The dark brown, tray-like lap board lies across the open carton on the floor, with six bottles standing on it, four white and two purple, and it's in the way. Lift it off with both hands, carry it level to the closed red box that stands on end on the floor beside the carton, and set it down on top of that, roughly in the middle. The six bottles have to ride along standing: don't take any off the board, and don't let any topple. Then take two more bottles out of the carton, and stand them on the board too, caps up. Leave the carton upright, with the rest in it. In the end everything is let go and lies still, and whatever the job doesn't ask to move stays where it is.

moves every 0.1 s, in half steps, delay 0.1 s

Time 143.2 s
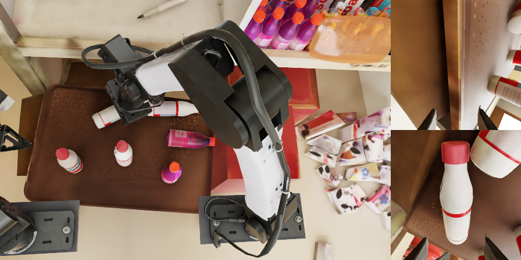C571 R486695318472596508550521416056 L430708295576565497565424493041

R503524507504504491500
R503522507504504491500
R503522505504504491500
R505522505504504491500
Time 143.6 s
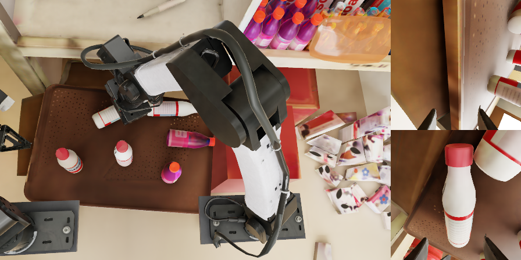C571 R486695319472596509550522416056 L430708295576565497564424493041

R503522503502502490500
R504518501502502492500
R502510502
R502504502
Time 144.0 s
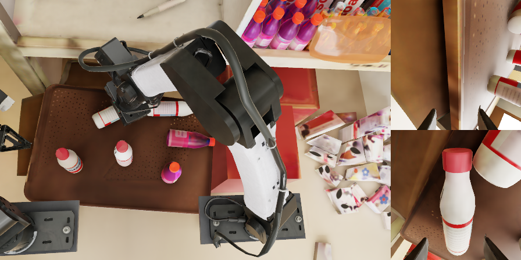C571 R486698319476596510550521416056 L430708295576565496564424493041

hold
hold
hold
hold
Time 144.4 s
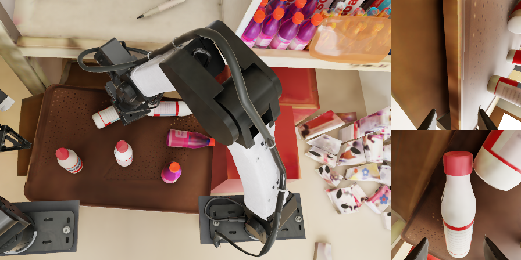C571 R486698320477597511550521416057 L430708295576565496564424493041

R498504498
R495508497
R491518494500498502500
R487524495499498504500
R489530495
R488534497
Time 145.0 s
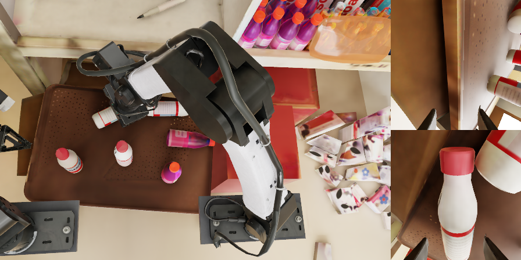C571 R485701319476597511550522416057 L430708295576565496564424493041

R490530500
R491526502
R493518503
R496512501
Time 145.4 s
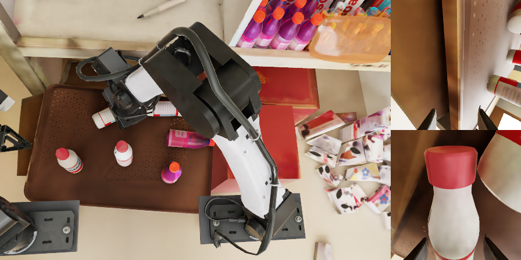C571 R484707320476597510550521416057 L430708295576565496564424493041

R496506501
R496502499
hold
hold
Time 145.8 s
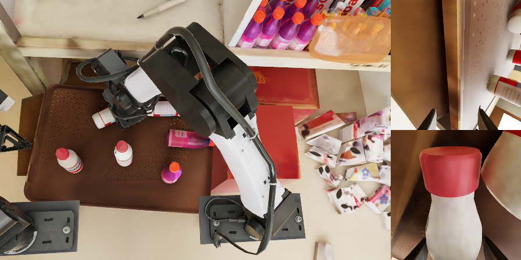C571 R484708320476597510550521416057 L430708295576565496564424493041

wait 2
R498500498497498503460
R498500498498498502460
R500500498498498502461
R500500498498498502461
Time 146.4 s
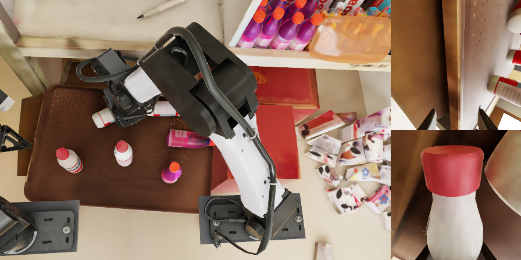C571 R483708320476596510550522416040 L430708295576565496564424493041

R500500498498498502460
R498496498
R499492496
R499476494
R502462492
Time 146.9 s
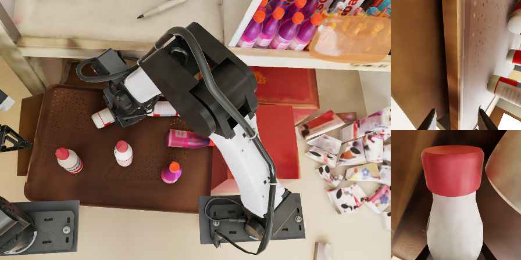C571 R483708320475596510550522416040 L430708295576565496564424493041

R500444490
R499428494
R498426500507500504490
R497434503507502504490
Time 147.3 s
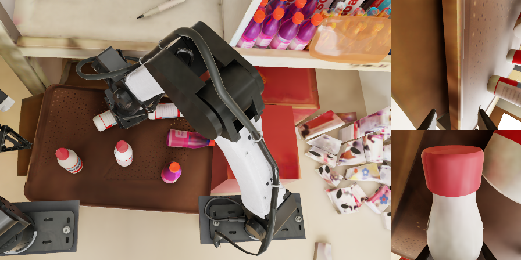C571 R484704317476597506551518416040 L430708295576565496564424493041

R500454500506502501490
R502468498
R502474498
R502474500506500501490
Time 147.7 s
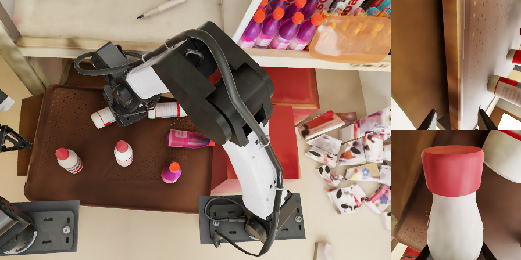C571 R484700318476597507551519416040 L430708295576565496564424493041

R502474500506500501490
R502472502506500501490
R497474505506502501490
R497484503
R502496500
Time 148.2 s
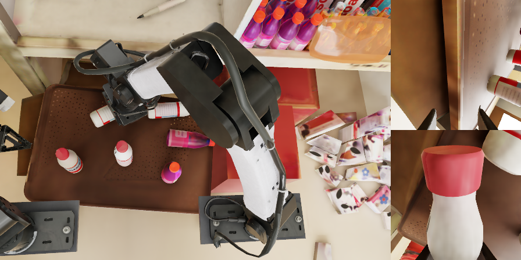C571 R484697318474596508551521417040 L430708295576565496564424493041

R506504499
R506504499
R504502501
hold
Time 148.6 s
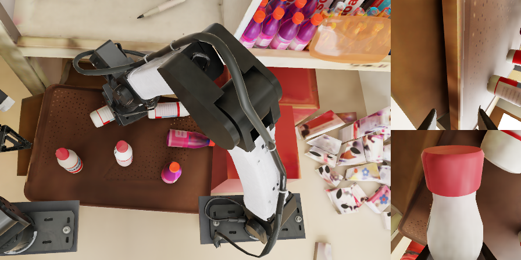C571 R484697317475596509551521416040 L430708295576565496564424493041

hold
hold
R489496504505502505490
R476494507508506510490
R449482507520506519490
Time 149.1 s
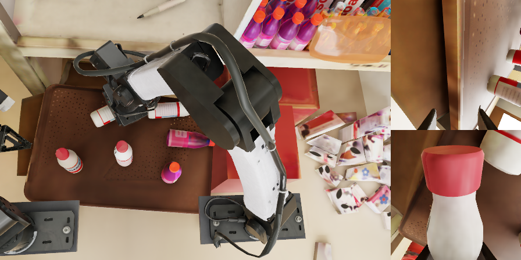C571 R484697318475596510550522416040 L430708295576565496564424493041

R427472506531504525490
R416460491546482525490
R416456481557464519490
R431458476566444509490
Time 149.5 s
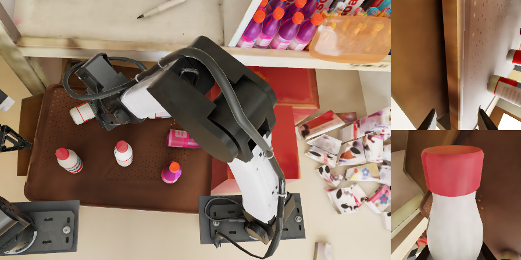C571 R470693317459587527547546425040 L430708295576565496564424493041

R446462478572430498490
R460466487578420489490
R465466492582414483490
R472470498584410482490
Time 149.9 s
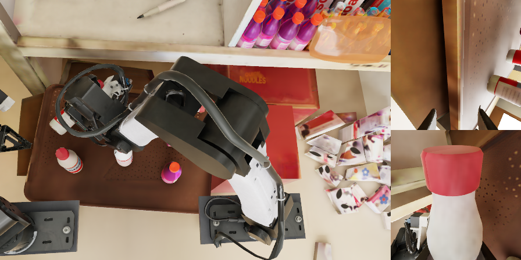C571 R460686313442572539563570465040 L430708295576565496564424493041

R474476496586406482490
R480486496583402486490
R489500495583402488490
R503518497580404491490
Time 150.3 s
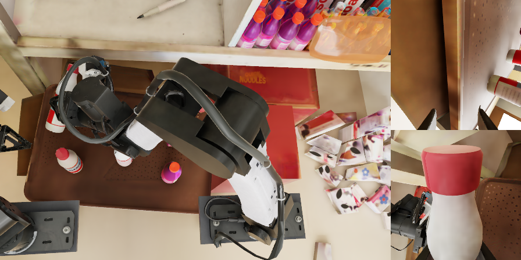C571 R454677315426555539566571525040 L430708295576565496564424493041

R510532490579404493490
R516536483582404502490
R519532478586404509490
R527538471587408515490
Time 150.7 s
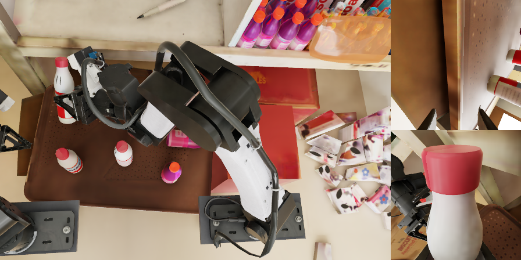C571 R456678318412540525544551574040 L430708295576565496564424493041

R529540470589410524490
R526552467580420526490
R527566461568430526490
R521570460545448518490
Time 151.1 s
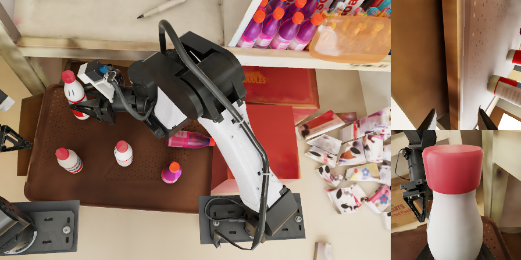C571 R461684317403524504509517598040 L430708295576565496564424493041

R516568465528464512490
R510548474517476508490
R506532483511484505490
R507520489507488504490
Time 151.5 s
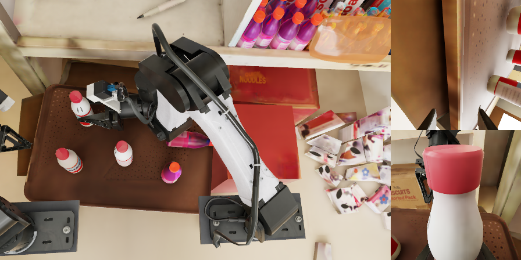C571 R462692314402519493493504600040 L430708295576565496564424493041

R506516493505492503490
R508518494503492503490
R508518494502494502490
R508518494502494502490
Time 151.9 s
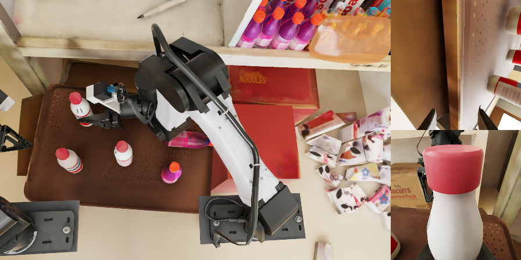C571 R462692313402519491491501600040 L430708295576565496564424493041

R508516494
R505508495
hold
hold
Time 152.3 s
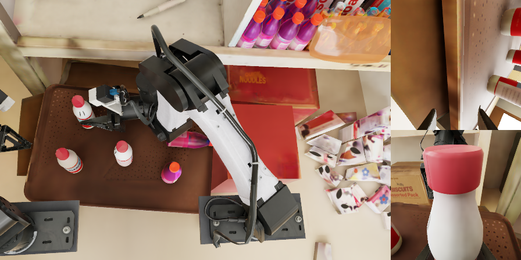C571 R463694312402518489489501599040 L430708295576565496564424493041

hold
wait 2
R500500502500500500520
R500502502500500500519
R500500502500500500517
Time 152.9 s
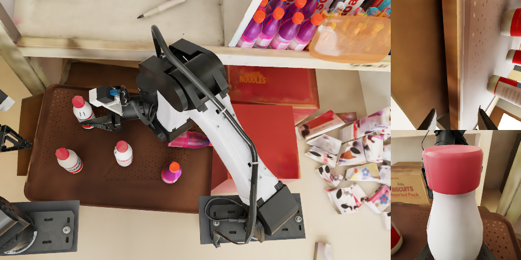C571 R463694312402518488488501599041 L430708295576565496564424493041

hold
R502504498
R502504498
R502504498
R502504498
R507502497
R511502498
R525500499
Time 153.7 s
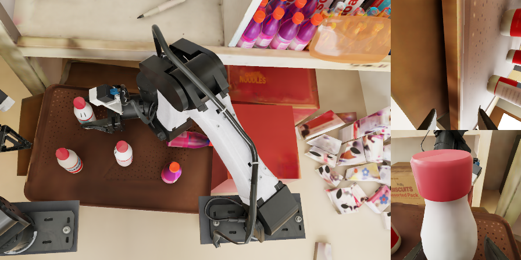C571 R463694313402517489488500599058 L430708295576565496564424493041

R539496499
R563486502
R577472503504498501500
R580446501500502498500
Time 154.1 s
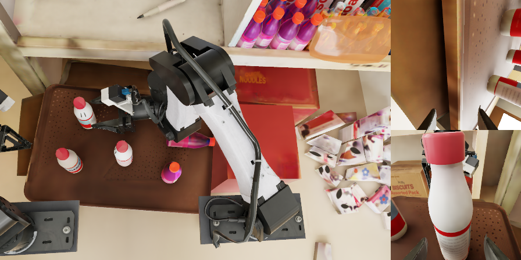C571 R471696313402519490491504599058 L431708295576565496564424493041

R570422499497504495500
R555422492472514488500
R548436486447526480500
R541460481426536475500
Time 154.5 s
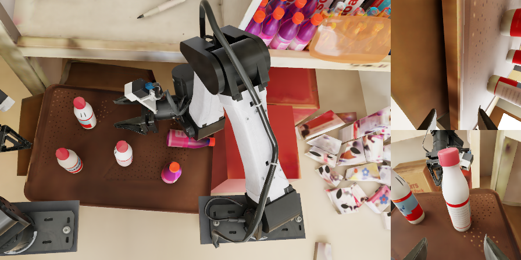C571 R484689312404526493497518598058 L431708295576565496564424493041

R538476486416544471500
R535486491412552470500
R534488495410556470500
R533492499412562472500
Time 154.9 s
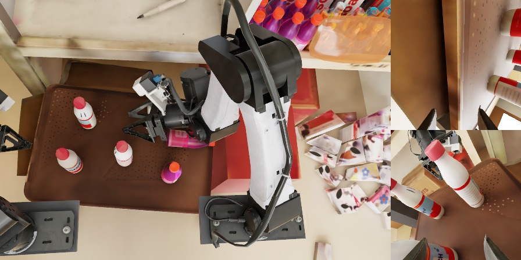C571 R491687306408540496522557579058 L431708295576565496564424493041

R532494503414566473500
R534498505414572473500
R535498510416576473500
R535498518420580474500
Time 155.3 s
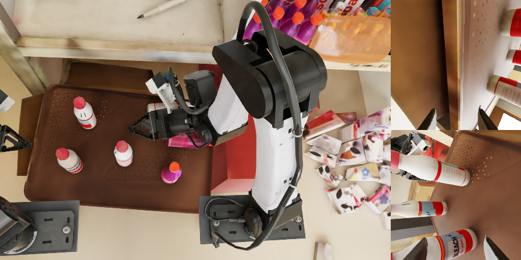C571 R496688304415553501549577541058 L431708295576565496564424493041

R534498522422584474500
R536498531428590476500
R536496539433594477500
R538494551440600476500
